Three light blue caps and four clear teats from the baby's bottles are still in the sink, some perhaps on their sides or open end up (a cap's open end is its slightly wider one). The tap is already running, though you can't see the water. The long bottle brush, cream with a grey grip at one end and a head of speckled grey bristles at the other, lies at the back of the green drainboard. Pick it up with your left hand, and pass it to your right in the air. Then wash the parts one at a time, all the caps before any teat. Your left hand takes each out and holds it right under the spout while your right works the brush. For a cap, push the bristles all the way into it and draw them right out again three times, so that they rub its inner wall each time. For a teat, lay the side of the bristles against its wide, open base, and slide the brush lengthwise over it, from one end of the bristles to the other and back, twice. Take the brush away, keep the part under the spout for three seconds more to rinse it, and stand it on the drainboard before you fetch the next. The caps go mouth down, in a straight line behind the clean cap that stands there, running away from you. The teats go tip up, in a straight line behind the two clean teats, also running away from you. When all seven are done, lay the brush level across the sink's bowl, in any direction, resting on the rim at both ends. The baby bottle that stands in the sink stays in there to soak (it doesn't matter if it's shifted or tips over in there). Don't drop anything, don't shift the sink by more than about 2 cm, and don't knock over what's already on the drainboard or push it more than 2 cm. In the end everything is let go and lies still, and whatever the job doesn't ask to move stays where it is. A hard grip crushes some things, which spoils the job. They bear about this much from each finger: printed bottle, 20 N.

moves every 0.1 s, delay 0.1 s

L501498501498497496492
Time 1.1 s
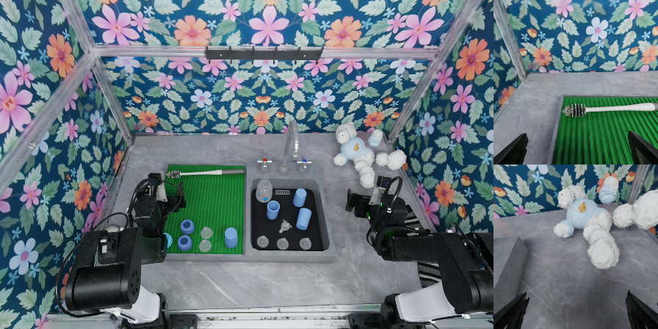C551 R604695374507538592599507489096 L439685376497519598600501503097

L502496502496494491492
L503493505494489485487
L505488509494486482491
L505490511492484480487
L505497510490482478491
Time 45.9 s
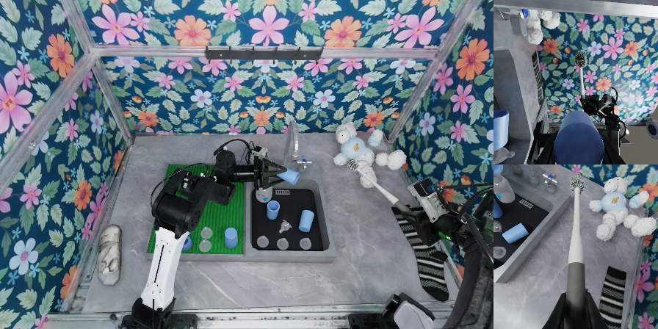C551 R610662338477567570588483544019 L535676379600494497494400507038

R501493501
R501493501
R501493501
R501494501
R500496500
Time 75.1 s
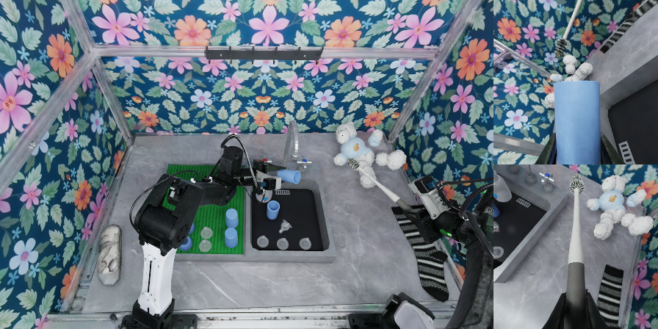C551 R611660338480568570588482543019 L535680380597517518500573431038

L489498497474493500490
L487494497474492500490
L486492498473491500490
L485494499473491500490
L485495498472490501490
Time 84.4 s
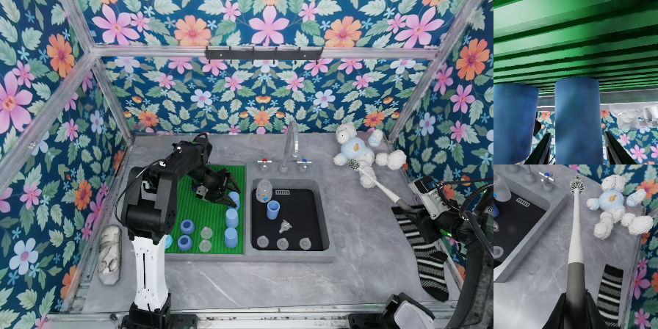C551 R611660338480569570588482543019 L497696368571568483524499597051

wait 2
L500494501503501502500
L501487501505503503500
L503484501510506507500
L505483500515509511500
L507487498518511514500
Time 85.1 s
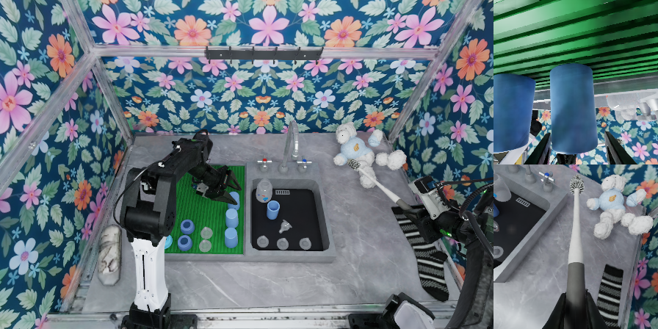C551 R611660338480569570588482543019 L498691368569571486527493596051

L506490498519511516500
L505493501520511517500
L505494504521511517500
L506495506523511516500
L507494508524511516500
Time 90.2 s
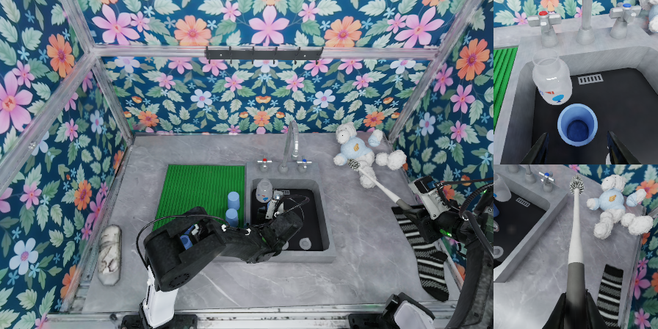C551 R611660338480569570588482543019 L527703362512550586599503484056

L504506509
L505505509
L505506508
L504506508
L505505509
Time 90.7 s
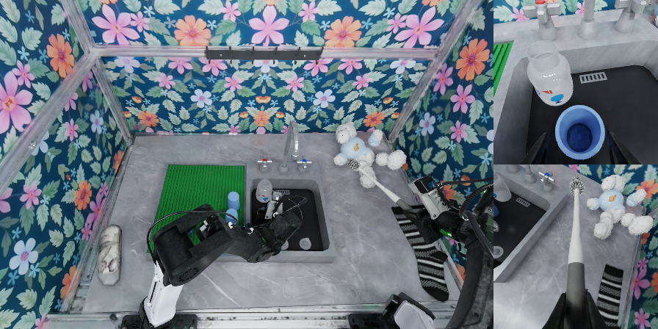C551 R611660338480569570588482543019 L527707364512550586599502485056

L505502508
L505500506
L505497505
L505496505
L505497505
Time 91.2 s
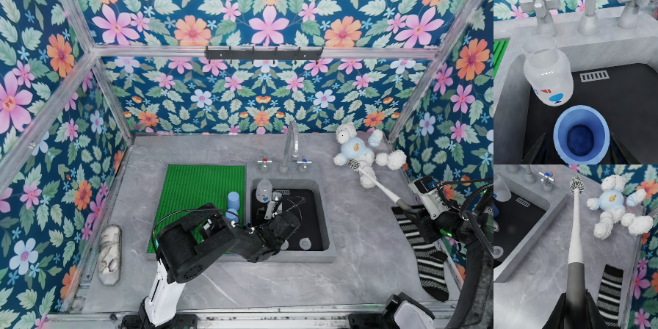C551 R611660338480569570588482543019 L527708364512550586599502484056

L505497504
L504497504
L504497503
L503498502
L502499501
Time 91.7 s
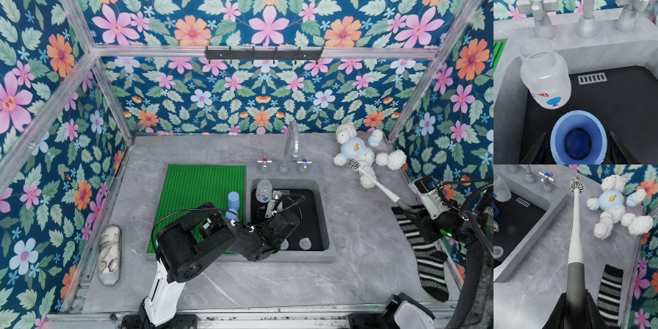C551 R611660338480569570588482543019 L528707365514550586599500484056

hold
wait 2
L500500500500500500492
L500499500500500500492
L499500500500500500484
L499500500500500500484
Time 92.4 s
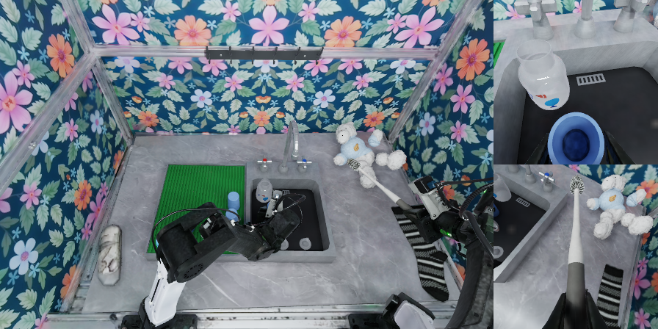C551 R611660338480569570588482543019 L528708366514550586599500483044

L500500500500500500484
L500500500500500500484
L499500500500500500492
L500500500500500500492
L501494498499503503492
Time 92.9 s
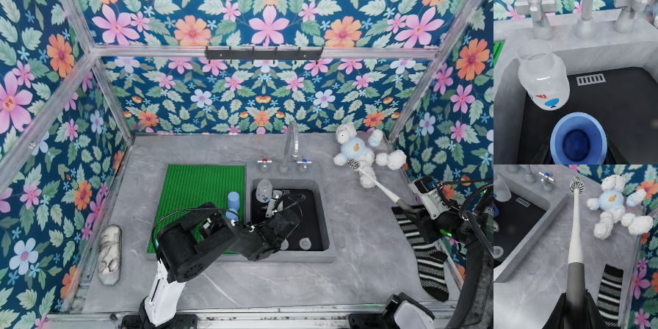C551 R611660338480569570588482543019 L528707366514550586599500483043

L503489496498505506490
L507483493495510511490
L510478490493514515490
L514473487493517517490
L516473485493518519490
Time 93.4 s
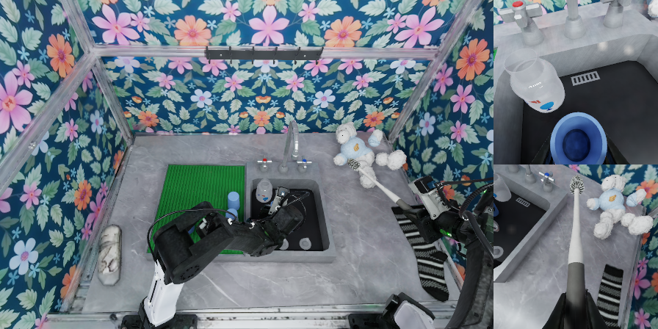C551 R611660338480569570588482543019 L531703365517555582596510473043

L516479482492519520490
L517483478491520521490
L517486476490521521490
L517487477490521521490
L516490478490521520490
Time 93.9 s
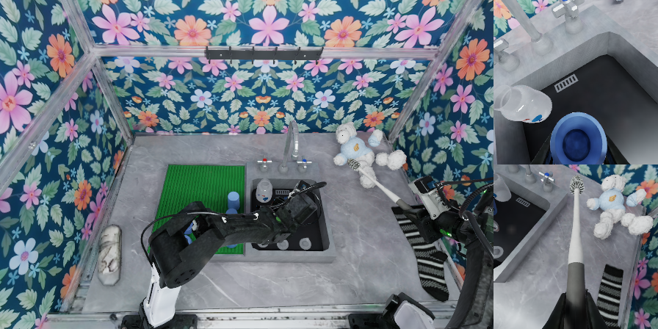C551 R611660338480569570588482543019 L540694362522567571582527449043

L515496477490521521490
L513507477489521522490
L512514476488522523490
L511517477488522523490
L510515478488522522490
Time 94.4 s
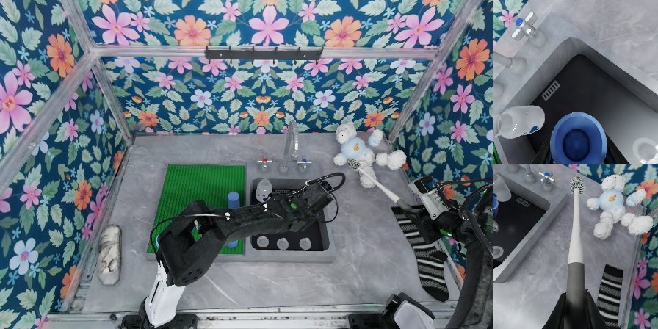C551 R611660338480569570588482543019 L547692359523577560563535431043

L510515479489523521490
L509515479489523520490
L507517479488523520490
L507518480488523519490
L506519481488524519490
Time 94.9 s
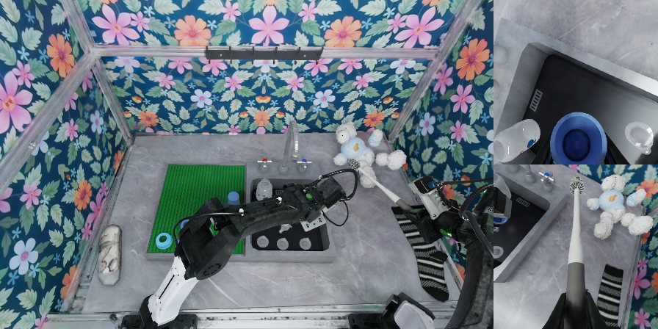C551 R611660338480569570588482543019 L554695357521586546536537414042

L504519481487524519490
L501519482487524518490
L499519482487523518490
L495520482487523517490
L494520483486522517490
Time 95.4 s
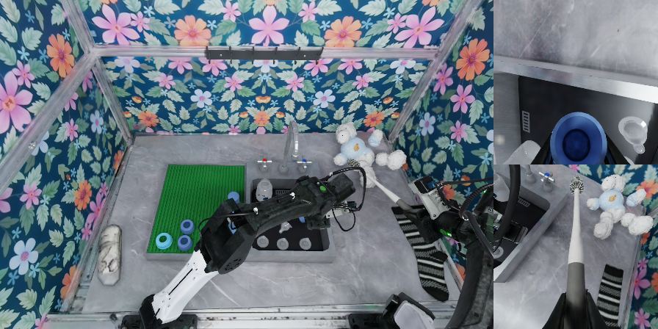C551 R611660338480569570588482543019 L559700355516593532505531405042

L490520484489516514490
L488519487491510510490
L485517487493505508490
L489517489494502506490
L490517490495501505490
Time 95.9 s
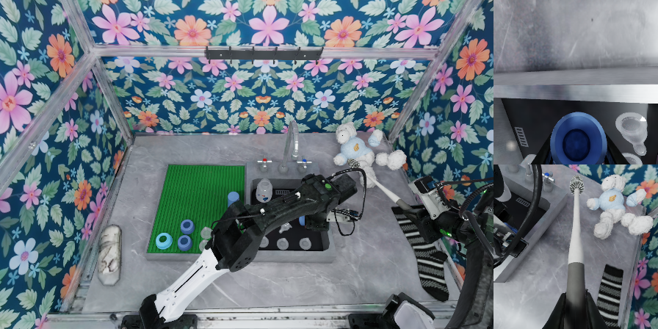C551 R611660338480569570588482543019 L559705353512596524490525404042

L492517491496501504490
L492517492496500504490
L494511493497500503490
L496507494497500502490
L495507494497500502490
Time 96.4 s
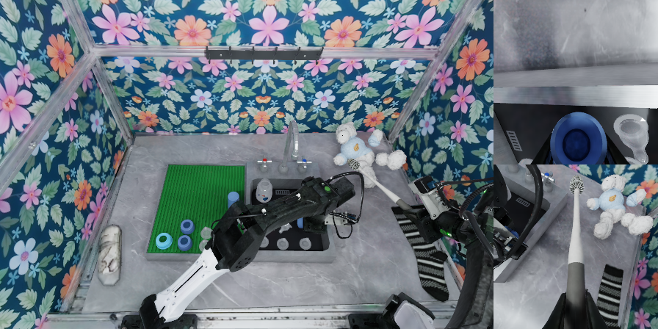C551 R611660338480569570588482543019 L558707353511597523489524404042

L494507493497500503490
L494508493497500503490
L494506494497500503490
L495505494497500502490
L496503496
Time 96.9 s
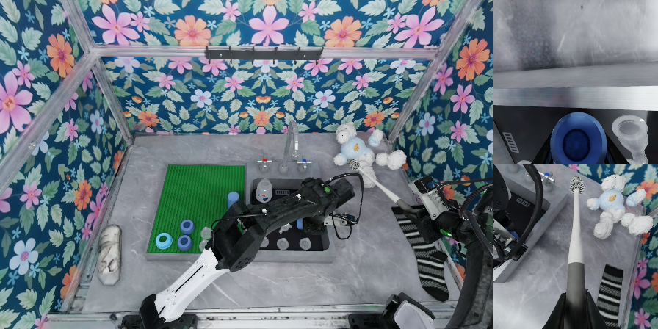C551 R611660338480569570588482543019 L558709352510597521489522403042

L497502497
hold
hold
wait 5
L499499499500500501514
L499499499500500501511
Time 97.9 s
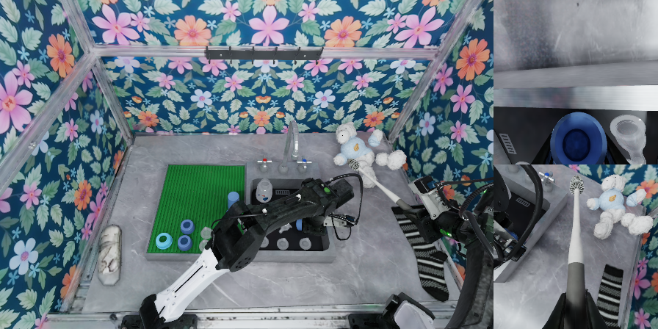C551 R611660338480569570588482543019 L557709351510597520488521403045

L499499500500500500508
L503497502
L504497503
L504497503
L503497503
L503497503
L502498502
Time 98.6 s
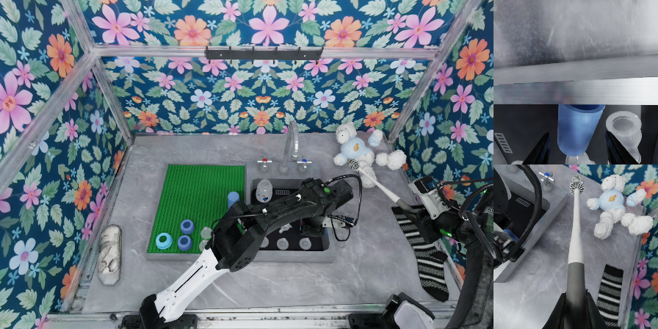C551 R611660338480569570588482543019 L556709350508598519488520403053

L502498502
L501498501
L500497501
L500498501
L500498500
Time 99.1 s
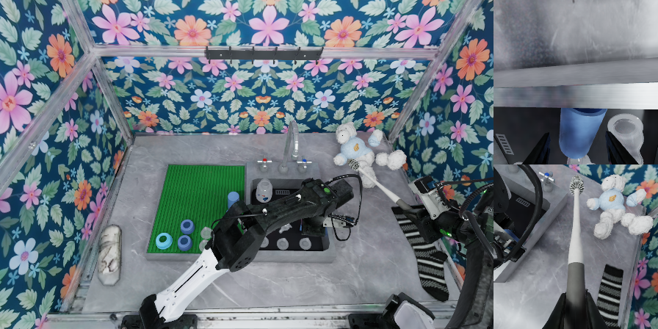C551 R611660338480569570588482543019 L557709351509598519488520403053

L500498500
L500498500
L500498500
L500498500
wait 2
L499485498499501497500
L498472497497502495500
L495454495496505490500
L492439494494507485500
L486440493493508483500
L484447492492509482500
L482466491492510483500
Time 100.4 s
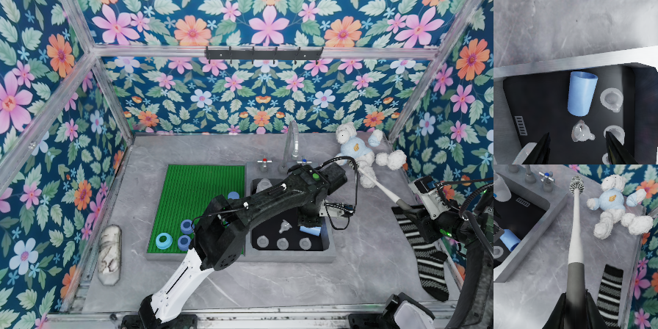C551 R611660338480569570588482543019 L551690350525596514487517402053

L483479492492511483500
L484490495493512482500
L487493499494512480500
L490501504495512478500
L493507507495513475500
